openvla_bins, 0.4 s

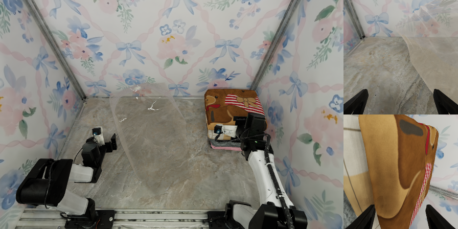R 301 49 815, 2 -27 96, 3 -96 -27, 69. L -355 116 917, -7 -56 82, 100 -4 6, 91. Camera 881, 0 -63 -78

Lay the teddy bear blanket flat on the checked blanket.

126 144 114 116 126 128 232 108 130 120 125 119 114 255
